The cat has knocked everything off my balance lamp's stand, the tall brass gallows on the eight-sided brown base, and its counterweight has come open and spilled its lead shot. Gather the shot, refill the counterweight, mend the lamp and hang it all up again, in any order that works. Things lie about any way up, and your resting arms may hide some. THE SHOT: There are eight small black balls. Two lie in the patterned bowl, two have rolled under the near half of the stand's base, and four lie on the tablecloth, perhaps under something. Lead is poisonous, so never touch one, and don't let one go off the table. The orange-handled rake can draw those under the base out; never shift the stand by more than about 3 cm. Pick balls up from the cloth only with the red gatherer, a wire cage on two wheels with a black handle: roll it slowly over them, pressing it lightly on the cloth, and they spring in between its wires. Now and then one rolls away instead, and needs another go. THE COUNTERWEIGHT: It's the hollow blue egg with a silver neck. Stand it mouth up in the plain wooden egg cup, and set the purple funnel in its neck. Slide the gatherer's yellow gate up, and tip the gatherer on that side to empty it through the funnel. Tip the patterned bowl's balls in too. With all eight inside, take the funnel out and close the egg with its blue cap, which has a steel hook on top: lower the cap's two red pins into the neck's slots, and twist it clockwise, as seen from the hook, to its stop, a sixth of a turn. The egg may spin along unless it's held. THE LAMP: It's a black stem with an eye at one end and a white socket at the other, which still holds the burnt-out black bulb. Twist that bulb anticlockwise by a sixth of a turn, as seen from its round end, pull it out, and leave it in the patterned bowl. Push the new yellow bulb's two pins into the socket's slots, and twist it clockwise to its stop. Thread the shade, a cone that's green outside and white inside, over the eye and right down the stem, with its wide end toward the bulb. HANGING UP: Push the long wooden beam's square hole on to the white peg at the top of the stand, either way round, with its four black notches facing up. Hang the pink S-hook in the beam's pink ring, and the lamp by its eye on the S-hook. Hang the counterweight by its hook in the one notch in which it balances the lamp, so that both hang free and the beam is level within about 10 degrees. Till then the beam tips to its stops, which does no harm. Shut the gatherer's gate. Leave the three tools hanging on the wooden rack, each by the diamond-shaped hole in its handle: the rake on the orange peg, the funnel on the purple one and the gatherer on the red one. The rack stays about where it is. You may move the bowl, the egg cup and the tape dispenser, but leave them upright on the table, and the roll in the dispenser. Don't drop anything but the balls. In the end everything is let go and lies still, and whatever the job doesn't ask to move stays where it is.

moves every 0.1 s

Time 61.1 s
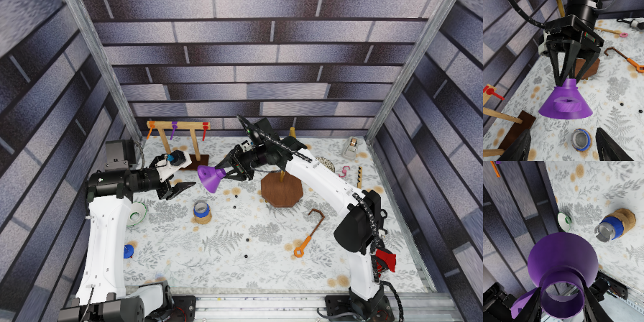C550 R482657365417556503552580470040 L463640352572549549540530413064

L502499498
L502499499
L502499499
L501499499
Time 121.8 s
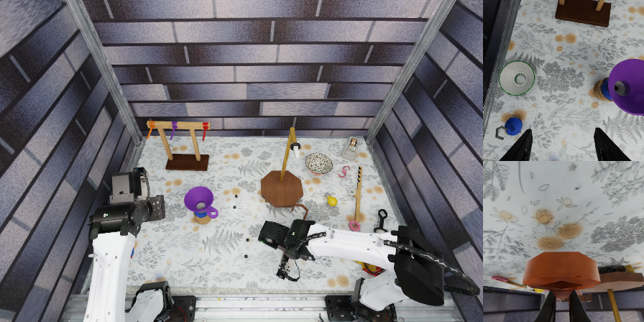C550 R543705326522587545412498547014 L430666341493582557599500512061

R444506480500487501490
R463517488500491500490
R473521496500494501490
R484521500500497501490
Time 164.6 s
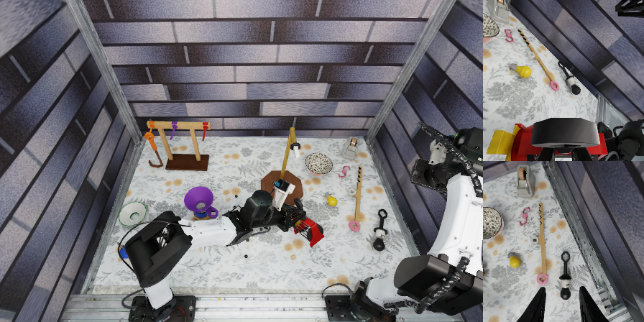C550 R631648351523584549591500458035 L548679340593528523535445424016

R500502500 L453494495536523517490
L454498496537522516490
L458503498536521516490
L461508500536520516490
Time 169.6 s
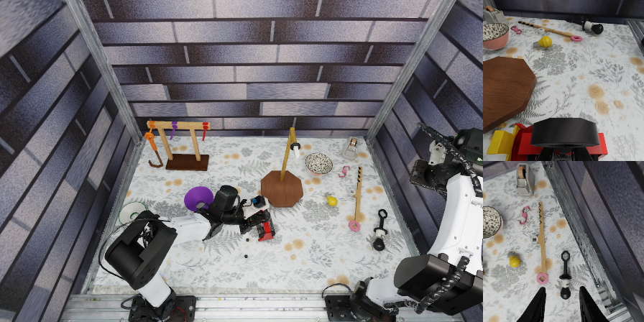C550 R631649351522584549591500458035 L522697344589543515516502401016

L494511496497500504490
L494511497497500504490
L494511497497499504490
L495511497497499504490
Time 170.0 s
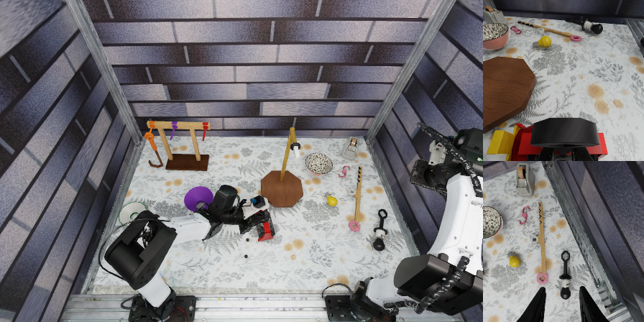C550 R631649351522584549591500458035 L522697344589543515516502401016

L495511497497499504490
L495511497497499504490
L496511497497499503490
L496510497497499503490
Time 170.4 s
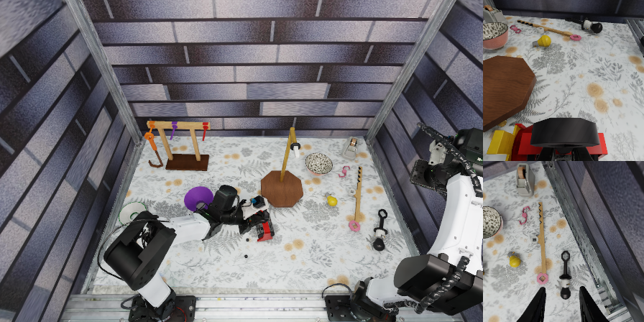C550 R631649351522584549591500458035 L522697344589543515515502401016

L497510498497499503490
L497510498497499503490
L497510498497499503490
L497509498498499503490
L498508498498500502490
L498501498497500503490
L498493498497500503490
L498484498497500503490
L500474500
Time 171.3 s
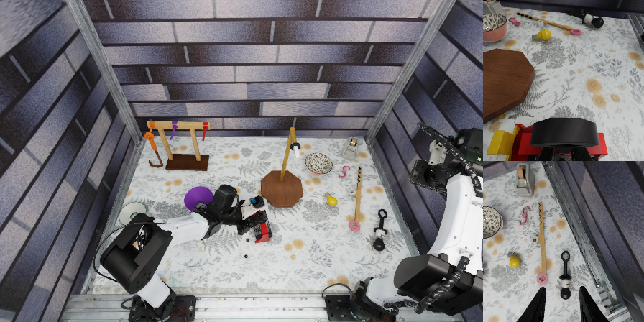C550 R631649351522584549591500458035 L520697343586548514516500401016

L501467504499493500490
L502459510500485498490
L497450504501475496490
L493441497504468493490
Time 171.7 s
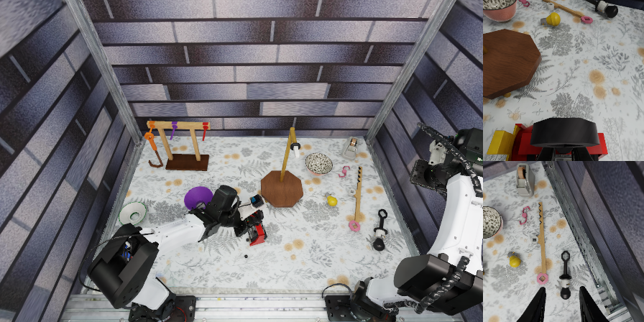C550 R631649351522584549591500458035 L515695341578558523531497405016

L488438487507466490490
L484442484508465489490
L482455486508465488490
L481465486507465487490
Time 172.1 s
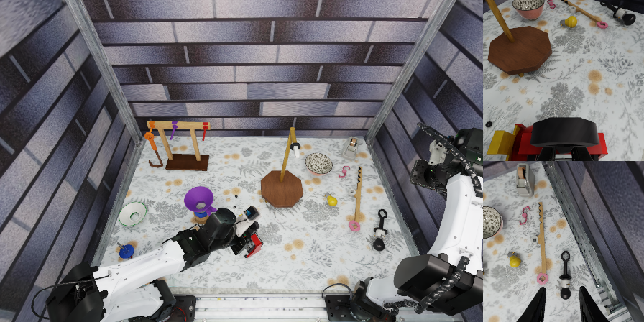C550 R631649351522584549591500458035 L509688329568558545554503416016

L484474488507468486490
L487476489507469484490
L498477492507476483490
L506478494506482482490
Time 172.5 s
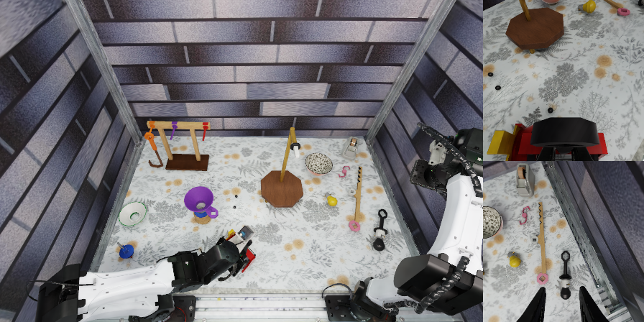C550 R631649351522584549591500458035 L502694319556559559568509427016

L509479502505487481490
L511481507505490481490
L515474509504492480490
L516471508504495482490
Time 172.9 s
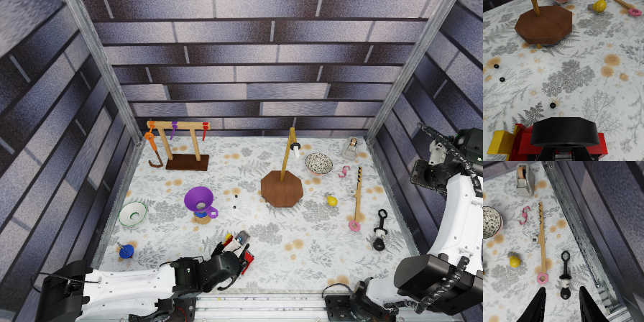C550 R631649351522584549591500458035 L501697319553556564573509432016

L516472506503496484490
L515472505503497485490
L515472505503497485490
L515472504503498485490
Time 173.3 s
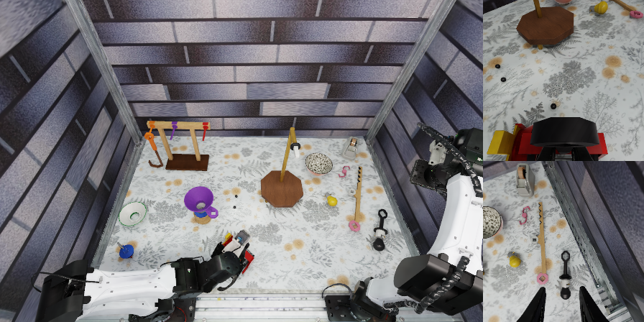C550 R631649351522584549591500458035 L501696319552555565574508433016

L516472504502498485490
L515473504502498486490
L514475503502499488490
L512478503502500490490
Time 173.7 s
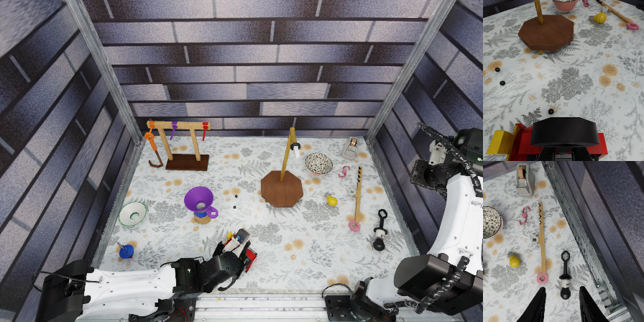C550 R631649351522584549591500458035 L503694320555551566576504435016

L510481502502500492490
L507486502502500494490
L504492501501500497490
L501497500
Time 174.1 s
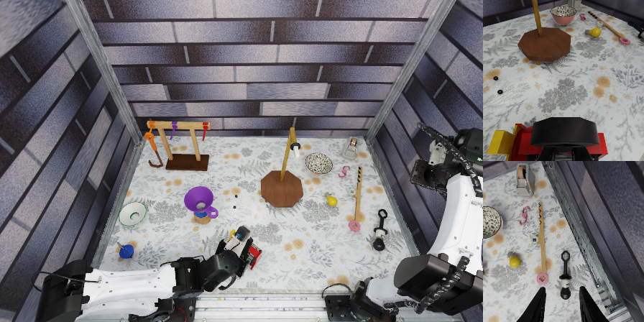C550 R631649351522584549591500458035 L505690320558546567576500435016

hold
hold
hold
L499502500
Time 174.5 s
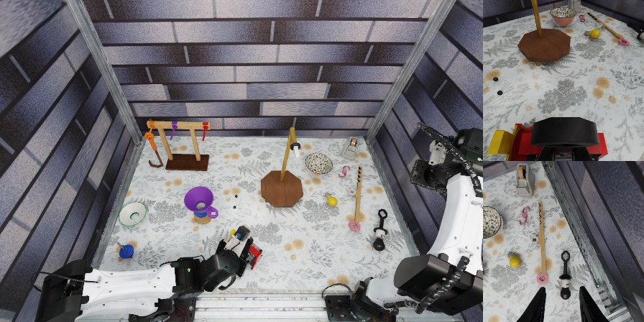C550 R631649351522584549591500458035 L505689320558546567576500435016

L499502500
hold
hold
hold
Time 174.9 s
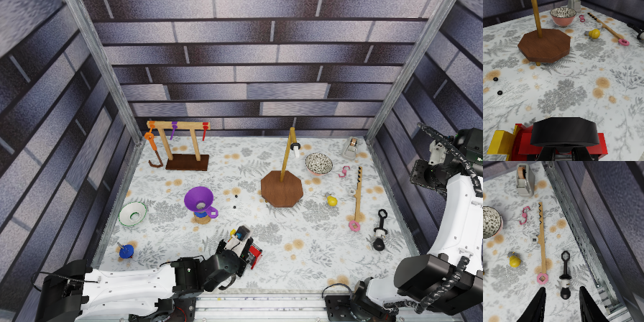C550 R631649351522584549591500458035 L505689320558546567576500435016

hold
hold
hold
hold
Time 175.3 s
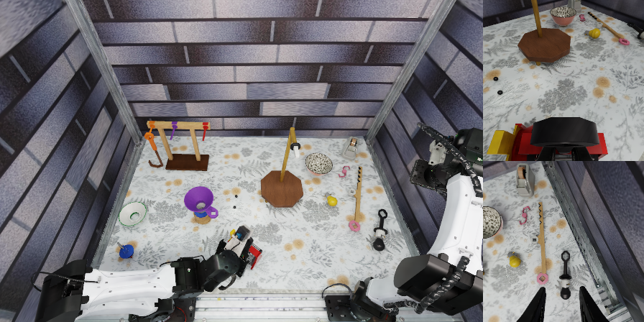C550 R631649351522584549591500458035 L505690320558546567576500435016

hold
hold
hold
hold
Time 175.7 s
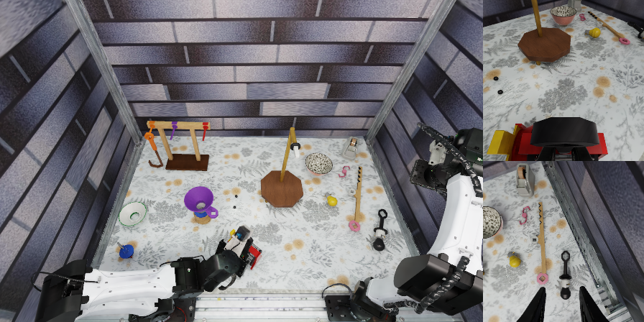C550 R631649351522584549591500458035 L505690320558547567576500435016

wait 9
L500506499
L500512498500500499490
L499516498
L498519498
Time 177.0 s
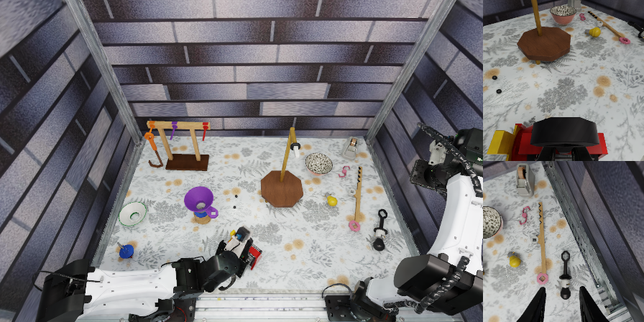C550 R631649351522584549591500458035 L505692320558547567576500435016

L498517498
L499513499
L500511499
L500511499
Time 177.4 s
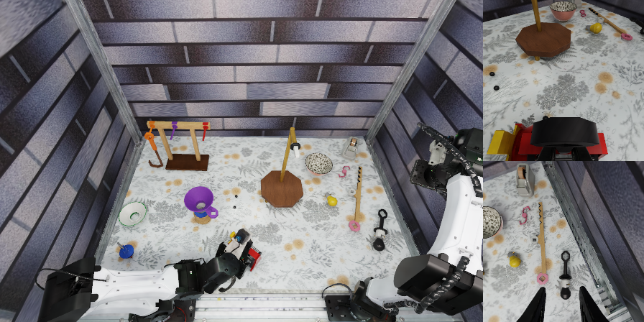C550 R631649351522584549591500458035 L505695320558546567576500435016

L499513499
L499514499
L497516498
L496518498500500502490
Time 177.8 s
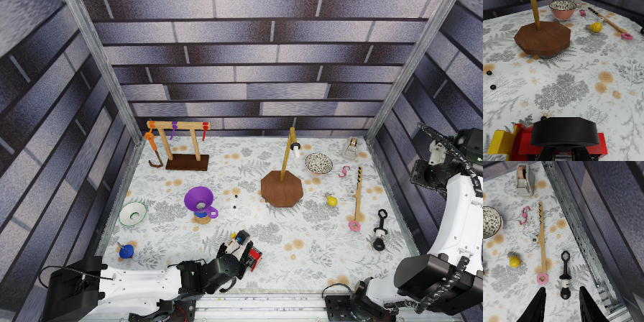C550 R631649351522584549591500458035 L505697320558546567576499435016

L496515498
L496513498
L496513497
L495513497
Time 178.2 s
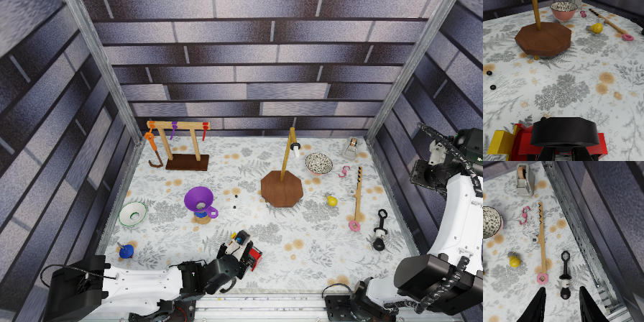C550 R631649351522584549591500458035 L506697321558545568576499435016

L493512495
L490511493499500502490
L488511491499500503490
L487511490498499503490
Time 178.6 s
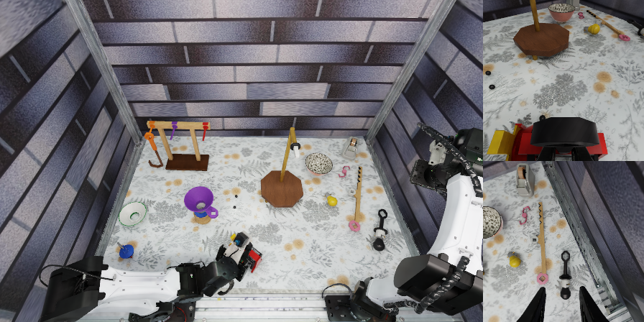C550 R631649351522584549591500458035 L505697319560544567575499434016

L486512492498499504490
L486512493498498504490
L486512494499498504490
L488512493499498504490
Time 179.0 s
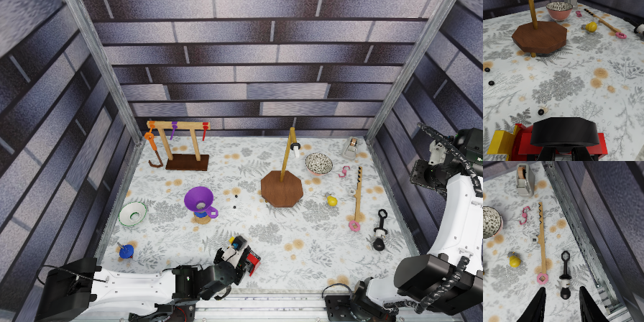C550 R631649351522584549591500458035 L504697316560544566574499433016

L489512496499498504490
L490512498499498504490
L490512500499497503490
L490512500499498504490
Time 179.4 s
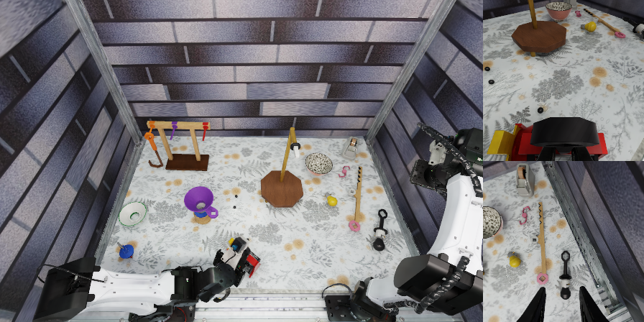C550 R631649351522584549591500458035 L503697315560544567575498433016

L490512500499498504490
L491512500499498504490
L491512500499498504490
L492512500499499504490
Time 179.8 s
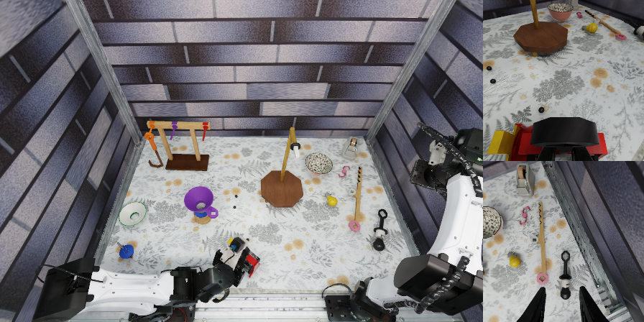C550 R631649351522584549591500458035 L503697316560543567575498434016

L493512500499499505490
L493512499499499505490
L494512499499500506490
L494511499499500505490
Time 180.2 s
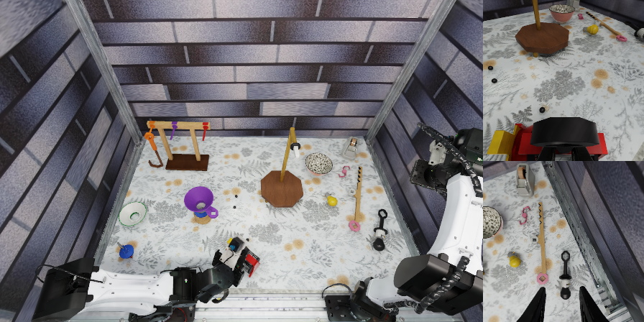C550 R631649351522584549591500458035 L502697316560542568576497435016

L495510499499500505490
L495509499499500504490
L496509499499500504490
L495502499499501505490
L495494499499501505490
L496487499499501505490
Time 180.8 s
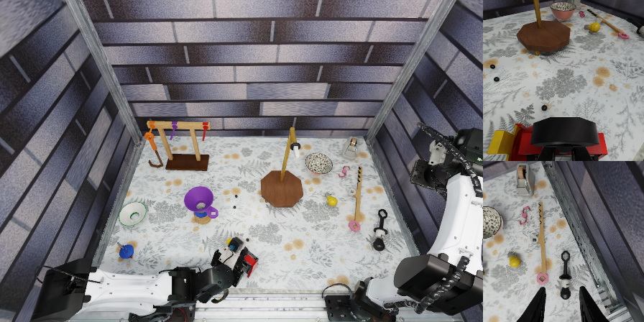C550 R631649351522584549591500458035 L501697315558545568576499435016

L499479498499501504490
L507472497500507501490
L514464497501512499490
L521457501503520495490
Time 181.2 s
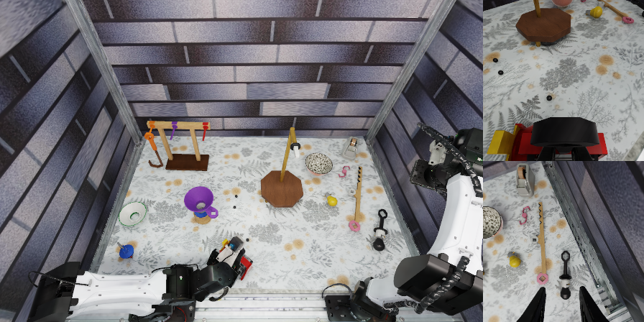C550 R631649351522584549591500458035 L498697315556553564573503432016

L526450506504525492490
L530447511505528489490
L534443512506530487490
L536439515508532485490
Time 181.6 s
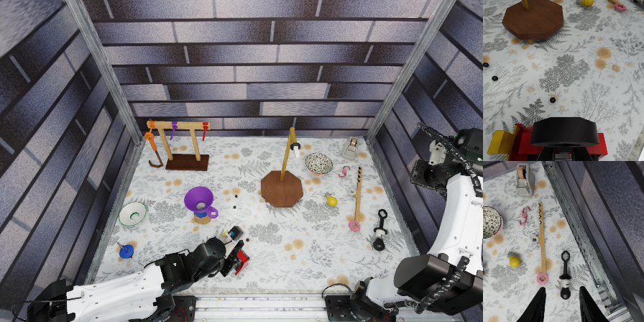C550 R631649351522584549591500458035 L497696320562560551563501422016

L536435517511532483490
L536438522513532482490
L536440525515532481490
L536452523516527482490
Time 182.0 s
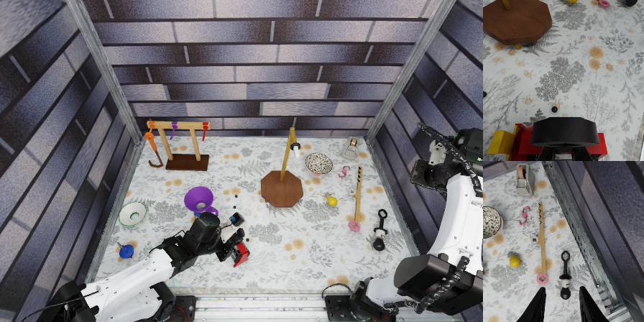C550 R631649351522584549591500458035 L499697327570562535549494413016

L534461520517522482490
L532464514518517483490
L526471510515512485490
L520471507514509487490
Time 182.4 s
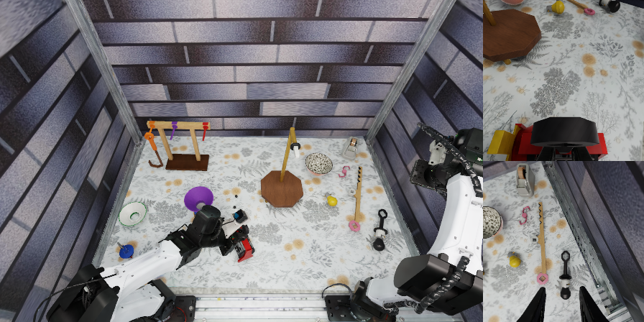C550 R631649351522584549591500458035 L503697329577557529539494408016

L516471506512507489490
L514471506511506490490
L514471506510506490490
L514471506510506491490
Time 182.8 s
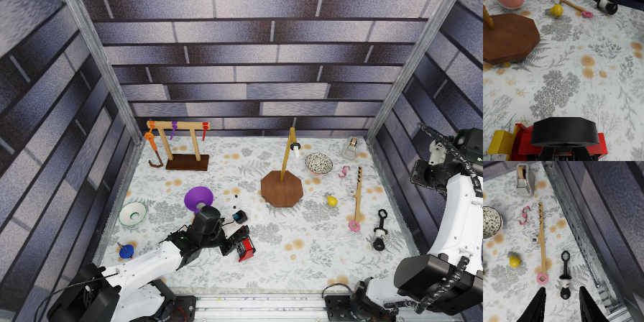C550 R631649351522584549591500458035 L504697329578555529538495408016

L514471506510506491490
L514471507510505491490
L513472508510504491490
L511473510510502492490
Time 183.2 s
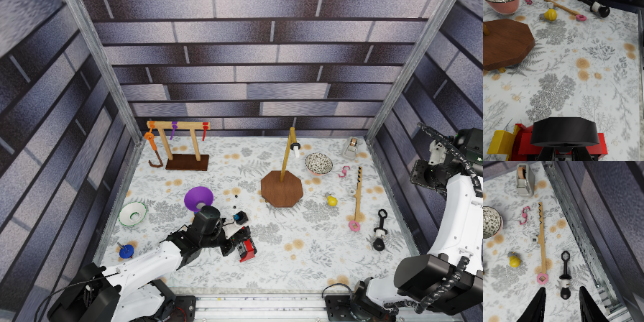C550 R631649351522584549591500458035 L505695328581553527534495406016

L509476510509501493490
L507480509507500495490
L504487506504500496490
L501494503
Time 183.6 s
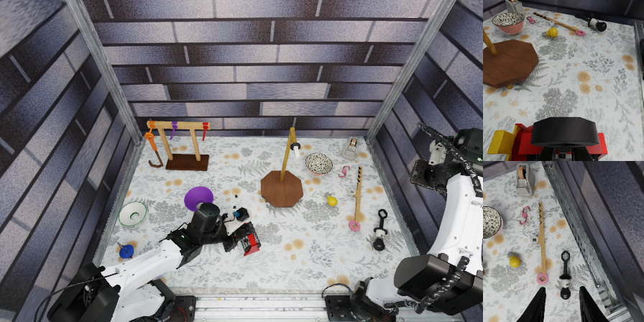C550 R631649351522584549591500458035 L507690331584546529533500405016

hold
hold
L499502499
L499502499
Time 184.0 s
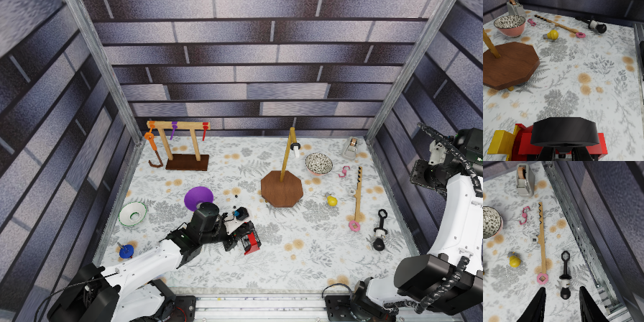C550 R631649351522584549591500458035 L507689331584546529533500406016

L499502499
L499502499
L499502499
L499502499
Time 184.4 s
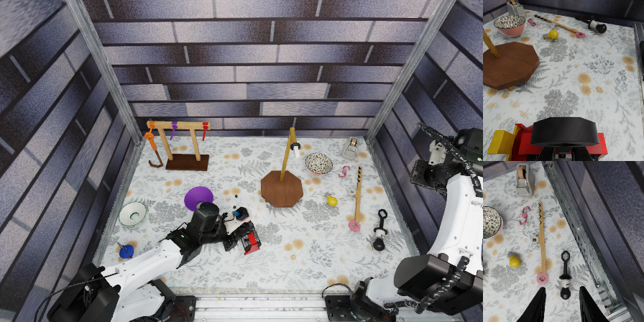C550 R631649351522584549591500458035 L507689331584546529533500406016

L499502499
L499502499
L499502499
L499502499
L499502499
L499502499
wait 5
L501506500501499500490
L503512501
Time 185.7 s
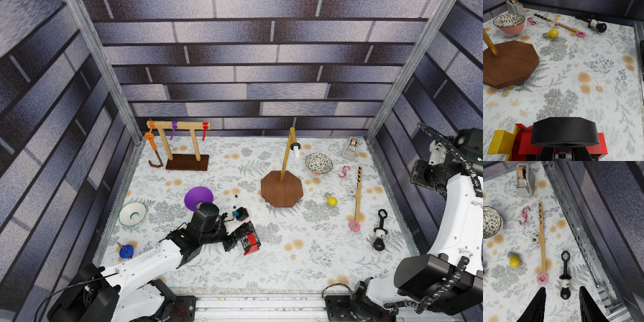C550 R631649351522584549591500458035 L507690331584546529533500406016

L503516502
L502515504
L502511504
L502507504
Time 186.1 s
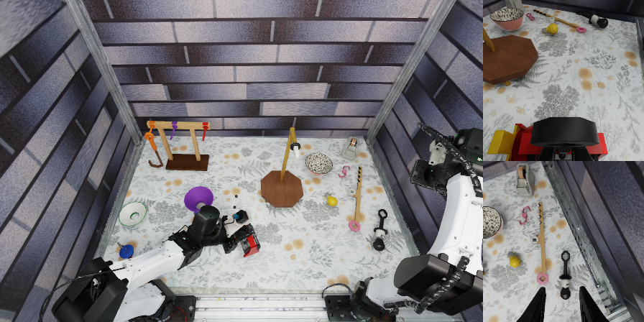C550 R631649351522584549591500458035 L507694331584546529533500406016

L502510503
L502510503
L502510503
L501511503
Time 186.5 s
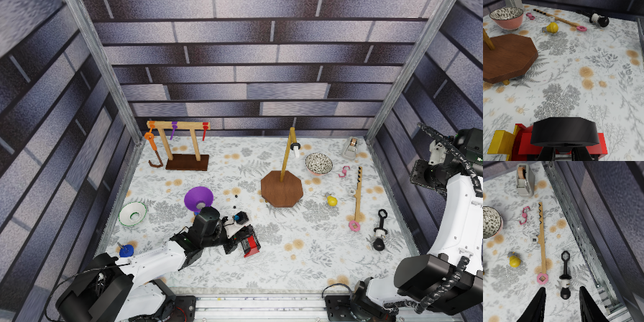C550 R631649351522584549591500458035 L507697331584546529533500406016

L501514502
L500515501500498501490
L499514501
L498514500499498503490
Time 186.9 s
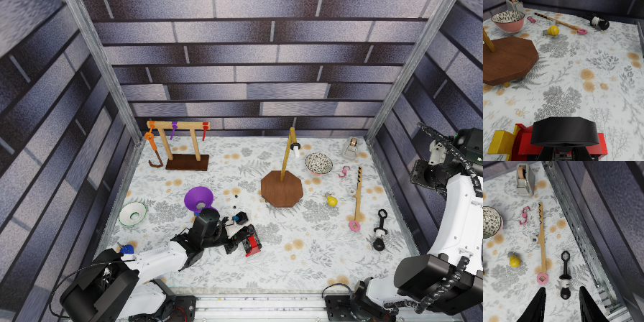C550 R631649351522584549591500458035 L508697332585543530533500406016

L497515499498499504490
L497515499498499504490
L501512501499498504490
L505508504499498503490
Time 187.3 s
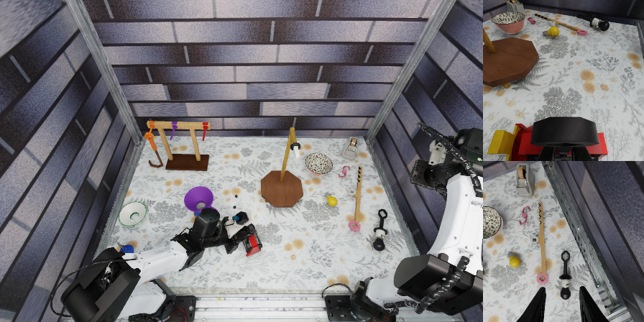C550 R631649351522584549591500458035 L509697332586542530533500406016

L507509504499499503490
L508509504499499504490
L507510503499499504490
L506511503498499504490
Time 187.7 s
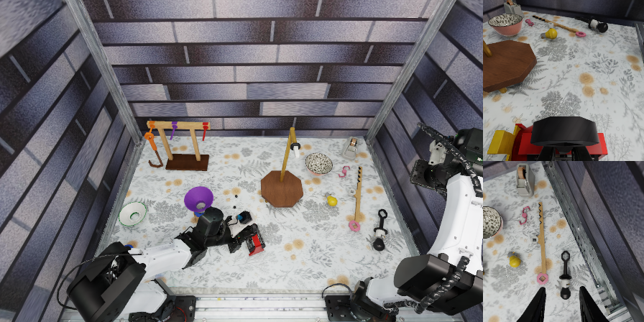C550 R631649351522584549591500458035 L511697332586542529532500405016

L505512503498498505490
L505513503498498505490
L503513502498498505490
L501513502498498505490
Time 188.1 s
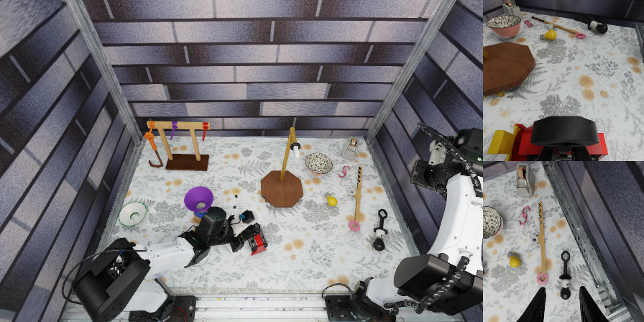C550 R631649351522584549591500458035 L513697333586541529531500405016

L499513501498498505490
L498513501498498505490
L498513501498498505490
L498513501498498505490
L498513501498498505490
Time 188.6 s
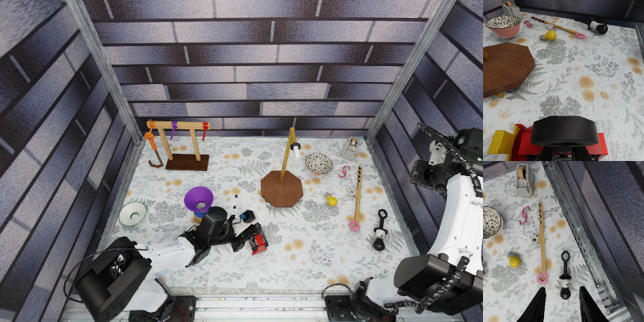C550 R631649351522584549591500458035 L514697333586541529531500405016

L496512501498498505490
L496512500498498505490
L495512500498498505490
L494506499497498506490
